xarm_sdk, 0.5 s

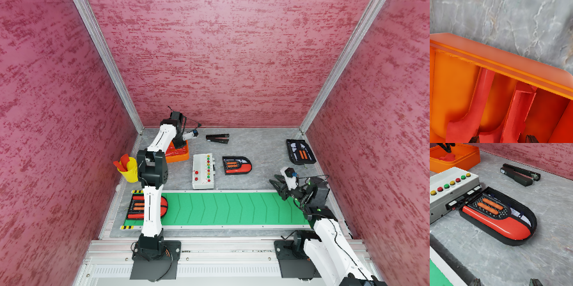R 261 -218 168, 73 60 -32, 64 -77 2, 34. L 528 258 96, 31 2 -95, -86 -41 -29, 33. Camera -120 67 892, 64 -1 -77, -1 -100 1
right.set_servo_cartesian([261.0, -217.9, 168.1, 176.9, -71.2, 42.6])
right.set_gripper_position(313)
left.set_servo_cartesian([528.3, 258.5, 95.9, -162.8, -6.4, -66.5])
left.set_gripper_position(305)

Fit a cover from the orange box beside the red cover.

right.set_servo_cartesian([261.1, -218.0, 168.3, 176.7, -71.3, 42.8])
right.set_gripper_position(317)
left.set_servo_cartesian([518.4, 253.2, 82.3, -165.9, -1.9, -74.9])
left.set_gripper_position(308)
